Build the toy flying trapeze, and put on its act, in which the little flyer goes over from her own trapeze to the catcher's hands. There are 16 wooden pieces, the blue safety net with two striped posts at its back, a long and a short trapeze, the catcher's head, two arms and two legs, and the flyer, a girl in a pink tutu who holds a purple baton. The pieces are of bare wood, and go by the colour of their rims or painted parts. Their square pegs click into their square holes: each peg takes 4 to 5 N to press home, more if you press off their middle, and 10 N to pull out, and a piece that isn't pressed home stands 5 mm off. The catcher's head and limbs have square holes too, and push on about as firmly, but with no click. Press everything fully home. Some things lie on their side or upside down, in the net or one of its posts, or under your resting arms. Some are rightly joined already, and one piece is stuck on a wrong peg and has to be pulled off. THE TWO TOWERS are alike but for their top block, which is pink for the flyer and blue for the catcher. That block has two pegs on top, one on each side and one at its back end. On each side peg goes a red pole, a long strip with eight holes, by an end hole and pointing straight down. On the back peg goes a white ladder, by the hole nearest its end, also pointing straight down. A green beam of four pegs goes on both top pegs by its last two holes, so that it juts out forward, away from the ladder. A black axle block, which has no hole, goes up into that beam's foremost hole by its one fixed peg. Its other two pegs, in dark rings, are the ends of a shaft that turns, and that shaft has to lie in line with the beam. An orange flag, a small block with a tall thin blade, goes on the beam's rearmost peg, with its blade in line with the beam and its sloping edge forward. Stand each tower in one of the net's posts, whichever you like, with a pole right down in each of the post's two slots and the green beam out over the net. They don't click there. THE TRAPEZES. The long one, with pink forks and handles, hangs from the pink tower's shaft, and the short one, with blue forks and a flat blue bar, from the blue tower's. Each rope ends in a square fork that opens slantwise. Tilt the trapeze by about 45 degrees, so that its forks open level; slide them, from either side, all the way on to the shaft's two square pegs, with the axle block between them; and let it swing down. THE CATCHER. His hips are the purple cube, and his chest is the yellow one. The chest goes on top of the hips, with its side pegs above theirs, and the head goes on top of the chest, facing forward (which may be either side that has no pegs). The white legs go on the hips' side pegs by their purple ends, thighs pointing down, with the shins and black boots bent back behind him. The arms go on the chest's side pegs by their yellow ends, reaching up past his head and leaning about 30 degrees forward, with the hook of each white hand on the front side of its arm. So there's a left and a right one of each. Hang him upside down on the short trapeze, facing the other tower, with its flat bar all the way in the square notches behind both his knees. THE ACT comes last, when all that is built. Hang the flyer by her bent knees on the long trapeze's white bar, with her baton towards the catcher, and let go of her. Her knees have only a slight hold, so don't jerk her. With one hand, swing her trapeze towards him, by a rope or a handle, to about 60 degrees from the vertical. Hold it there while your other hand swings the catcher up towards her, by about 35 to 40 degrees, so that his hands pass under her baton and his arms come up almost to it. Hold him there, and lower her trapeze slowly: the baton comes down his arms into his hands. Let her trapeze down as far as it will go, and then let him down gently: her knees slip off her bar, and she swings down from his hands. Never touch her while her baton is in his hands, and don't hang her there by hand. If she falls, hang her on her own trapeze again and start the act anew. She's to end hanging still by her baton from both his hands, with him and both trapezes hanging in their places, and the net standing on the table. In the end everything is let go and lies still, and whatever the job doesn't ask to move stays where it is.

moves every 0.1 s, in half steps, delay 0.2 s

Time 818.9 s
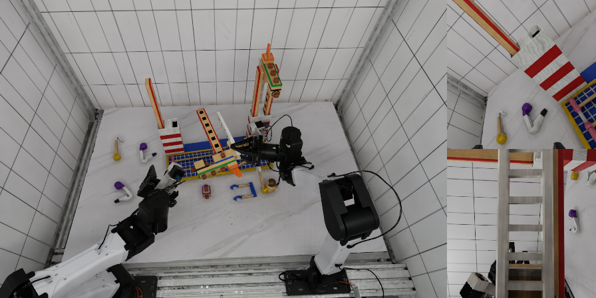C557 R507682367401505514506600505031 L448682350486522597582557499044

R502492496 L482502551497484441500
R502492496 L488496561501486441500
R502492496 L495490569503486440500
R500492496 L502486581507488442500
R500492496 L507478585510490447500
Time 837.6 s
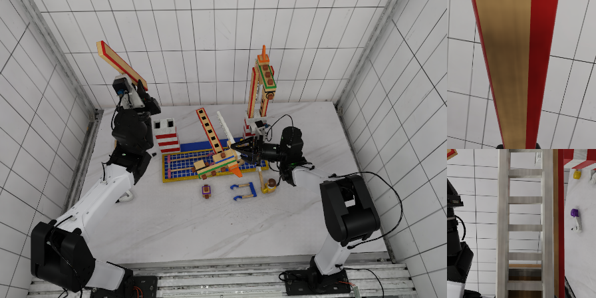C557 R507681367401504514505600506031 L438631390481482597597483516015

L543758556423512516490
L542758557423512516490
L542758557423512516490
L542758557423512516490
L542758557423512516490
L543758556423512516490
L500500500500500500490
L500500500500500500490
L500488496
L509538515488502503490
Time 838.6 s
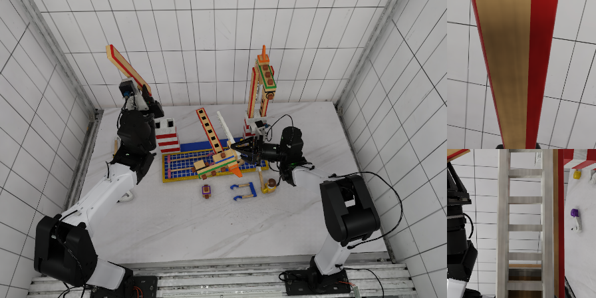C557 R507681367401504514505600506031 L439631390482481596597482515015

L519602542467502511490
L525636560454502514490
L526640562453502515490
L522614552461502512490
L513564532476502507490
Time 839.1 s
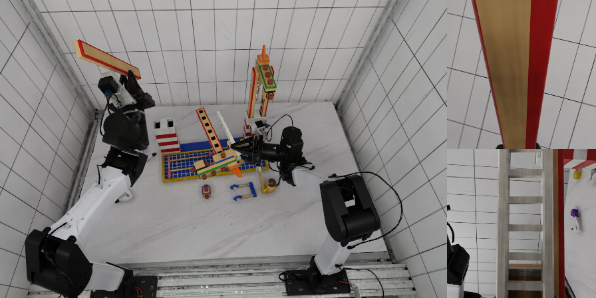C557 R507681367401504514505600506031 L437617385480467592596474512015

L508542521484500505490
L510548524481500507490
L514566534475502508490
L520594551465502512490
L526616566457502514490
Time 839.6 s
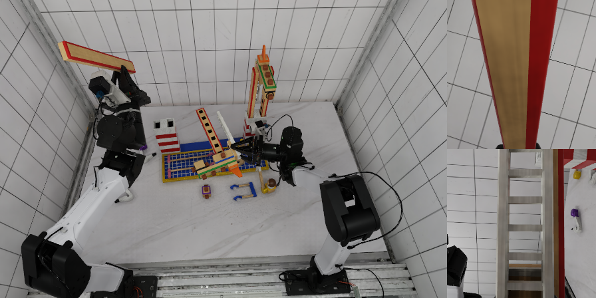C557 R507681367401504514505600506031 L434608379477457587595469509015

L528624572454502516490
L528624572453502515490
L528624572453502515490
L528624572453502515490
L528626572453504515490
L528624572454504516490
L529622571456504515490
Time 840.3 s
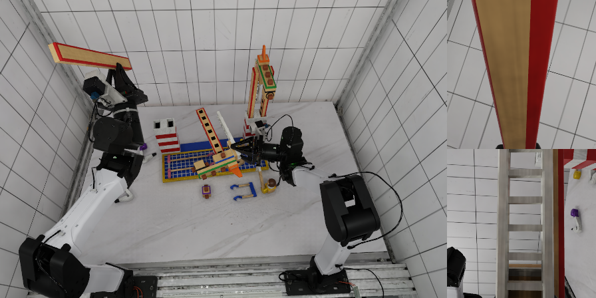C557 R507681367401504514505600506031 L434607378477456587594469509015

L529622571456504515490
L529622571456504515490
L528620569456504515490
L527620568456504515490
L526612562457504514490
L522600552461504512490
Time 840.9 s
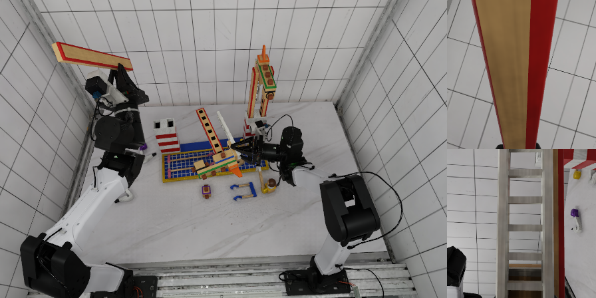C557 R507681367401504514505600506031 L435610381477459588595470510015

L521596550463504513490
L520596549463504513490
L520594549465504512490
L520594549465504512490
L520594549465504512490
L522594548465504512490
L522594548465504512490
L520590544465502512490
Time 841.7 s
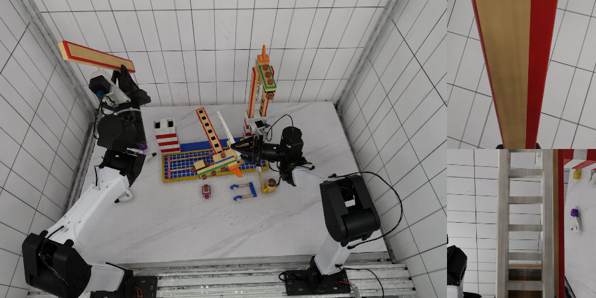C557 R507681367401504514505600506031 L435611382478460589595471511015

L517580539469502510490
L515576536470502509490
L516574535471502511490
L516574535471502511490
L515572533473502509490
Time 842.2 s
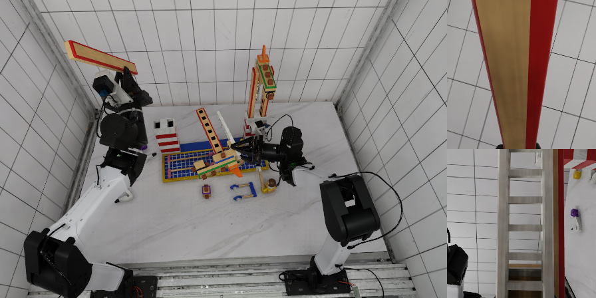C557 R507681367401504514505600506031 L436613383478462590595472511015

L516572535473502509490
L516574535471502511490
L515572533473502509490
L515572533473502509490
L515572533473502509490
L515572533473502509490
L515572533473502509490
L514568531473502509490
L512552523478502506490
L507532515484502505490
L504516507490502504490
L503512505494502501490
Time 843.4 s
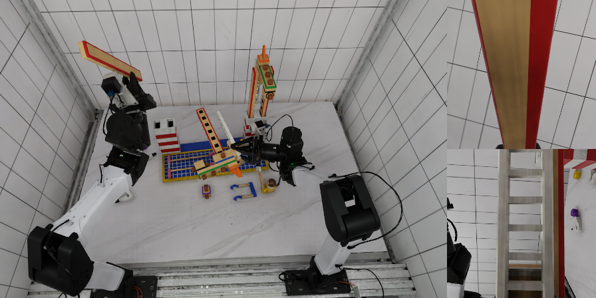C557 R507681367401504514505600506031 L437621387480470593596476513015

L502510503494502501490
L502510503
L502510503
L501510502
L501510502
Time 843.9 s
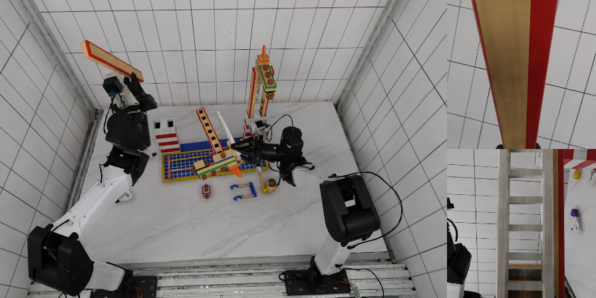C557 R507681367401504514505600506031 L437621387481470594596477513015

R502498487497498499490 L501508497491504501490
R500498474493496497490 L501506490488508500490
R502500445490494495490 L504508484485516498490
R504498418487492494490 L500504474482522494490
R501488410492490495490 L497500472484524493490
R501484406495492496490 L500506474482526490490
R505490405493494497490 L509518476480528486490
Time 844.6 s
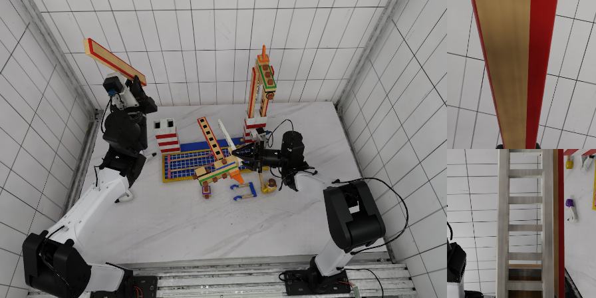C557 R508683358401508512508600499031 L438622385489477597597478506015

R511496399491498496490 L514524477477530486490
R521478412493506500490 L518524472477532481490
R530460423496512500490 L518522468478532479490
R530452442497514502490 L518518468480528479490
R525440468495514503490 L523518465478530476490
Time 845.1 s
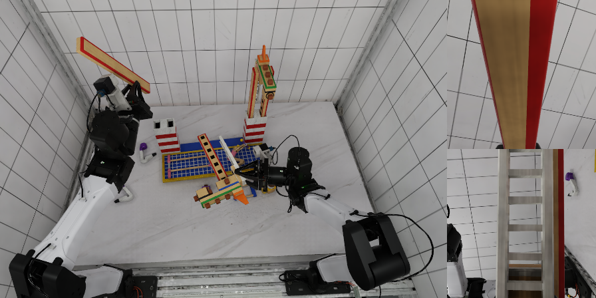C557 R511680341401510512509599496031 L441625381505488599595470491015

R520440490492512502490 L527520460473534472490
R513452502488508500490 L533518454471536468490
R509452504493506500490 L535514450472538466490
R505462501 L540506447474538465490
R503474498 L542500446474536462490
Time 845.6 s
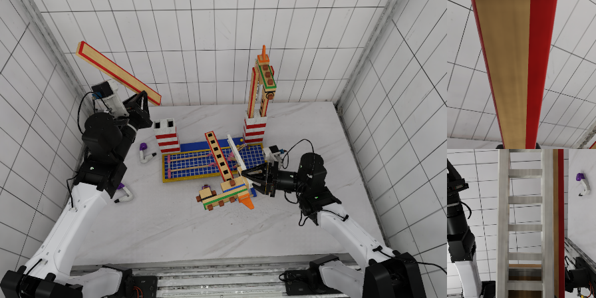C557 R514670337402509518508599494031 L448630375527501596585452477015

R502480496 L544496445474536462490
R503478498 L546492444474536462490
R502476496 L549488442476536461490
R502474496 L551484441476536461490
R502474496 L553482442474536462490
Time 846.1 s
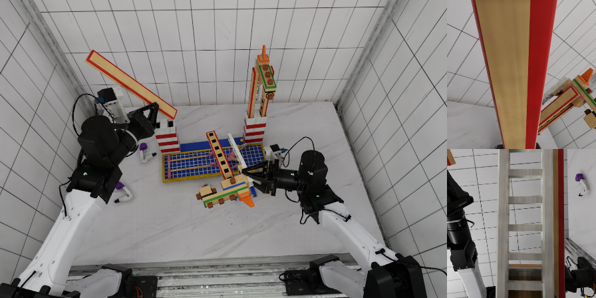C557 R514671337402510519509599491031 L456633368548508587566431470015

R502472496505500504490 L554482443474536462490
R502472496505500504490 L559482443473538463490
R502472496505500504490 L559480443474538465490
R502472496507500503490 L559480443474538465490
R502472496507500503490 L560480445473538467490
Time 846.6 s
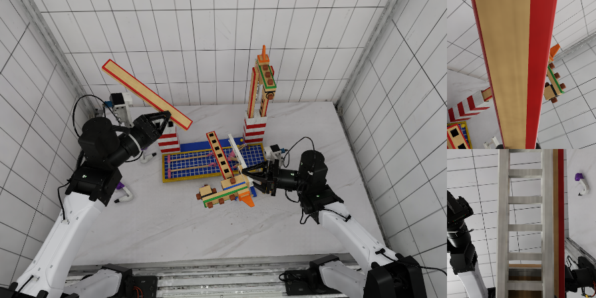C557 R514671337402510519509599490031 L467633360568509573542414471015

R502472496507500503490 L559482447473540467490
R502472496507500503490 L560484452474540469490
R502472496507500503490 L563490457472540470490
R502472496507500503490 L566498458472540473490
R501474497507500503490 L565506460470542474490
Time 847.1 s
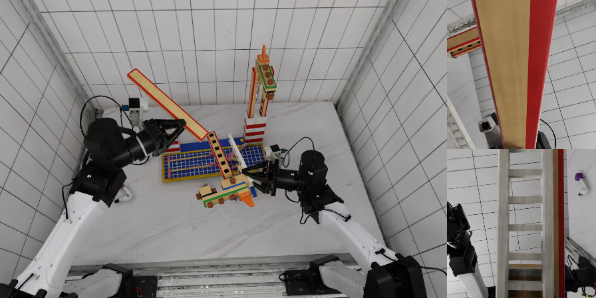C557 R514670337402510519508599491031 L479633352585506552520404479015

R502482499 L563506461471542476490
R500494500 L564514463472542477490
L566518462473544479490
L561532462477542481490
L554534465481538484490
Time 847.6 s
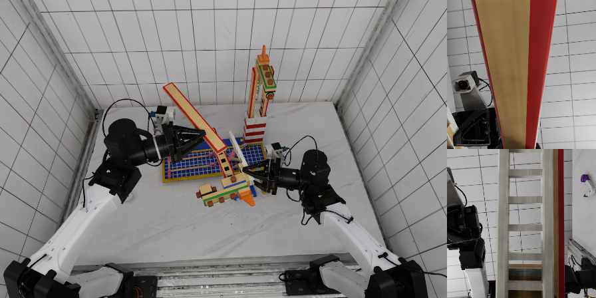C557 R514667337402509519507599493031 L492640346596503527504400497015

L542532469486532485490
L529522475493522488490
L519514481498516489490
L512508485500510493490
L510506489501508495490
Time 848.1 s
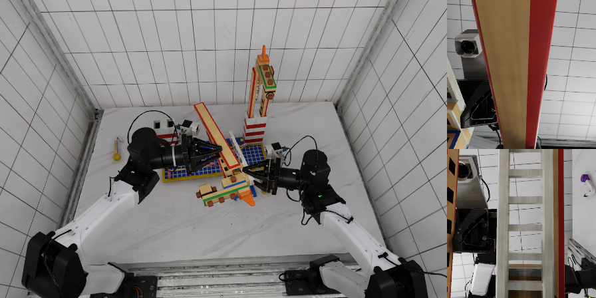C557 R514667337402509519507599493031 L499650342599499510498400507015

L508508490500506496490
L509510492500504496490
L506506494
L505504497
L503504498
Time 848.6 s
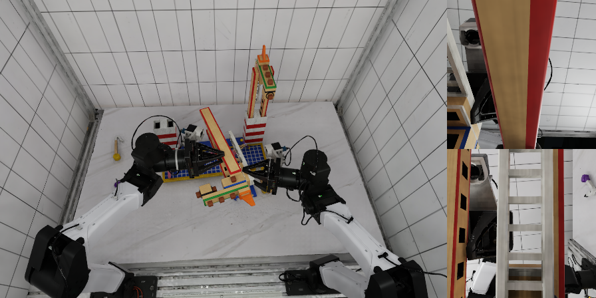C557 R514667337402508519507600493031 L501653341600497507497400508015

L503510498
L503510498
L503506498
hold
L503496501
